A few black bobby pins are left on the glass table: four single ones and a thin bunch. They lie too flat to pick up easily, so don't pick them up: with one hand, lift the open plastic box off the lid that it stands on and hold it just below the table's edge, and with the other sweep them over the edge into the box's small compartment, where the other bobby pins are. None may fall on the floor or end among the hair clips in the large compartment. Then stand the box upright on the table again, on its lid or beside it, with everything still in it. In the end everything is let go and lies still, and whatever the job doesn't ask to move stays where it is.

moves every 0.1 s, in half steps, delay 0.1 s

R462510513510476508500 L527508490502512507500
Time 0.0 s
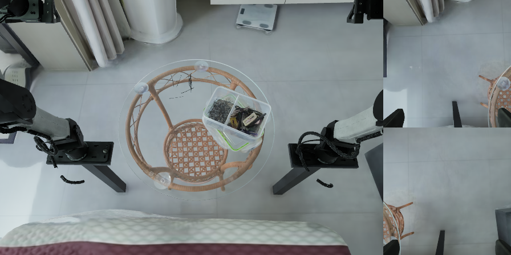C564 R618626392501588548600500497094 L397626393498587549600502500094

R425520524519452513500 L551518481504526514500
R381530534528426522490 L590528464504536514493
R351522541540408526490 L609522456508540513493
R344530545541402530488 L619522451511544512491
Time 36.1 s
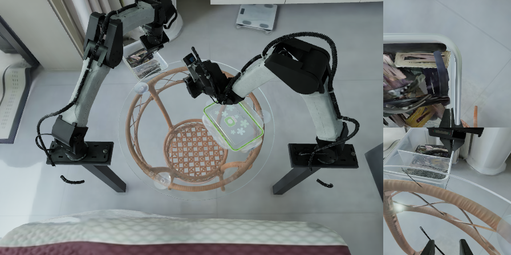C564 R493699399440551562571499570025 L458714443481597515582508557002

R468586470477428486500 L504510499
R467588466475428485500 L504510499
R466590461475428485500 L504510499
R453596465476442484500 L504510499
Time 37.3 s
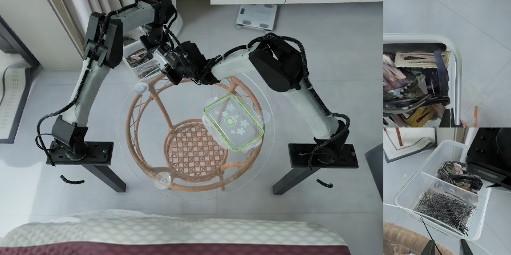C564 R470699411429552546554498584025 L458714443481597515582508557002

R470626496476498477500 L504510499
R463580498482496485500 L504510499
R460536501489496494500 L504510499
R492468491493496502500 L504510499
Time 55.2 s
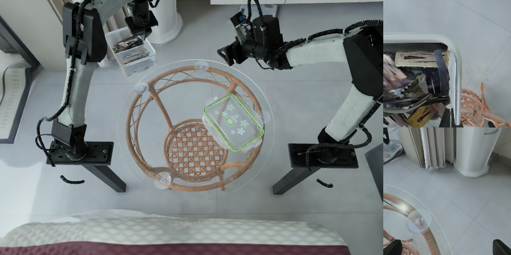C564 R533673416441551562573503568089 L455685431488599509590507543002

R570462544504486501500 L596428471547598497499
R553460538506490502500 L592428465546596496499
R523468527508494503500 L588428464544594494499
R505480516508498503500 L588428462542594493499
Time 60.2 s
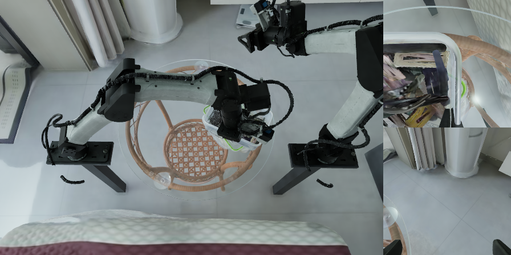C564 R549670427441550564574502567089 L535688330523597489456501410002

L496516537510498501499
L496516537510498501499
L497516535509498503499
L497514535509496503499
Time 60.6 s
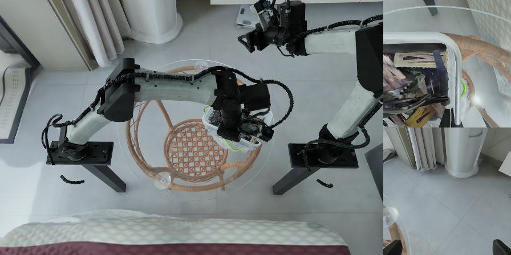C564 R549670427441550564574502567089 L535688330523597489456501410002

L497516535509496503499
L497514535509496503499
L497514535510498501499
L497538541511498504540
L499562548513498506540
L505546542511498504530
L520512528508500494505
L504464525508502494500
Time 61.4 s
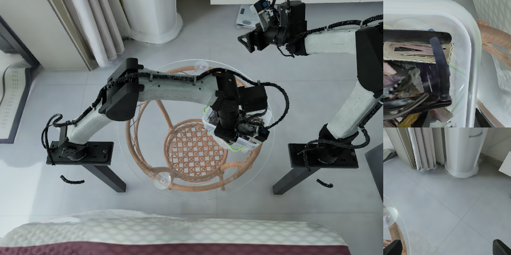C564 R549670427441550564574502567089 L532693333518598491457499410042

L489418526508502496500
L480396527508502496500
L484376528508502494500
L490382524508504496515
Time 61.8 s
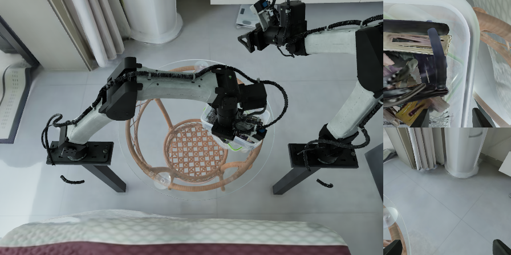C564 R549670427441550564574502567089 L528690333512599490458496410043

L491388520506504500515
L504402518508504494516
L511430518508504494508
L521464520508504490505
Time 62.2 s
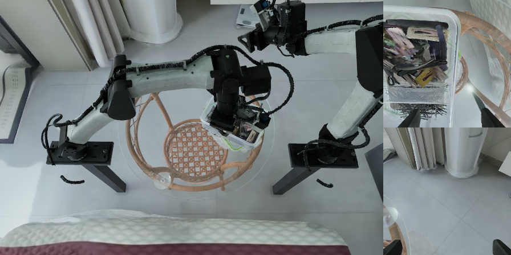C564 R549670427441550564574502567089 L527674334512599491458497409063

L535478520509504484500
L537468516509504478500
L540452513509502473500
L540452513509502473500
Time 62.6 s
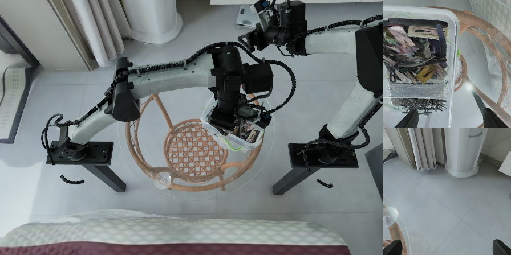C564 R549670427441550564574502567089 L527673335511599491458496409065

L539452515509502473500
L537454514509504473500
L537454514509504473500
L537454514509502473500
L537454514509502473500
L537454514509502473500
L537454514509504473500
L537454514509504473500
L535454514508502475500
L535454514508502475500
L535454514508502475500
L536454512508502475500
L536454512508502475500
L536454512506502475500
L536456512506502475500
L536456512506504475500
L534456511508502475500
L534456511508502475500
L534456511506502475500
L534456511506502477500
L534456511506502477500
L534456511508504477500
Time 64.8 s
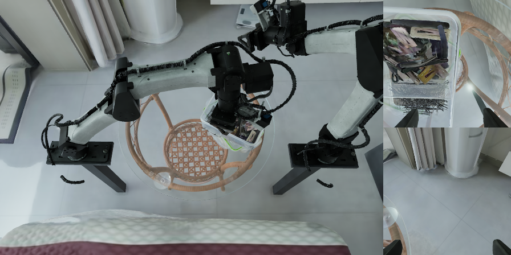C564 R549670427441550564574502567089 L527673335512599491458497409065

L534458511508504477500
L532462511507502479500
L528468511506502481500
L528468511506502481500
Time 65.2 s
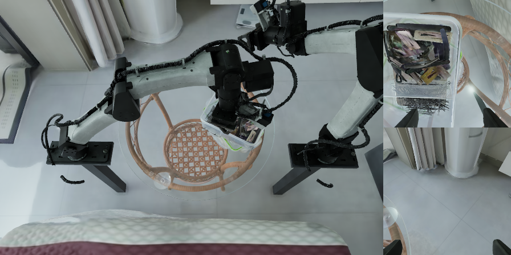C564 R549670427441550564574502567089 L528671335514599492458498409065

L528468511506504481500
L528468511506502481500
L528468511506502481500
L528468511506502481500
L528468511506504481500
L528468511506502481500
L526468511506502481500
L526468511506502481500
L524468510506502483500
L522470509506502483500
L522470509506502483500
L522470509506502483500
L522470509506502483500
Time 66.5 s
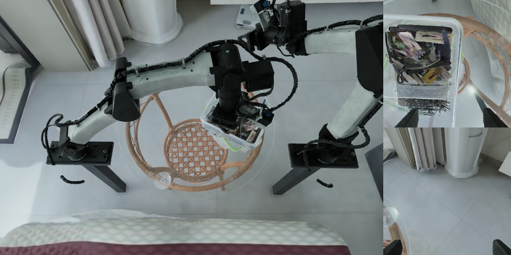C564 R549670427441550564574502567089 L528671335515599492458499409065

L520470509505502485500
L518470508505502485500
L515470507504504487500
L515470507504502487500
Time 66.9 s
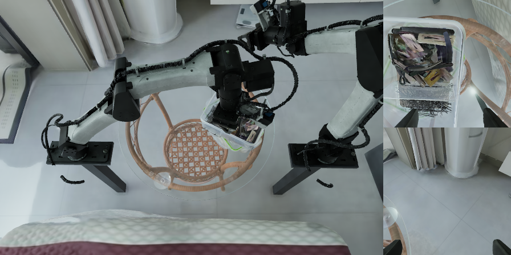C564 R549670427441550564574502567089 L529671335516598493458500409065

L515470507504502487500
L515470507504502487500
L515470505504502487500
L515470505503502486500
L515470507503502486500
L515470505503502486500
L513470504503502486500
L513470504502502488500
L513470504502502488500
L513470504502502488500
L513470504502502488500
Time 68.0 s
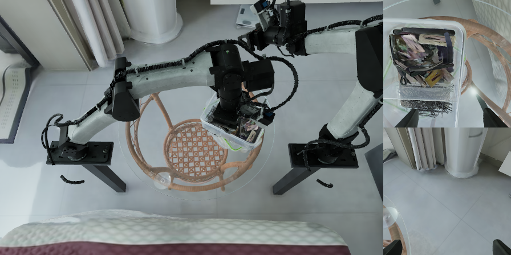C564 R549670427441550564574502567089 L529671335516598493458500409065

L513470504504502489500
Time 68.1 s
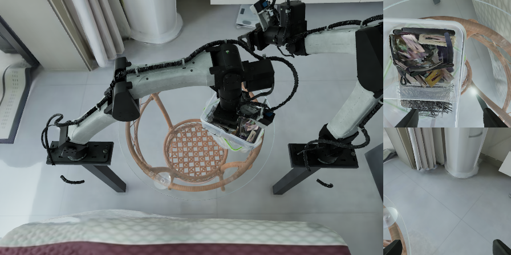C564 R549670427441550564574502567089 L529671335516598493458500409065

done
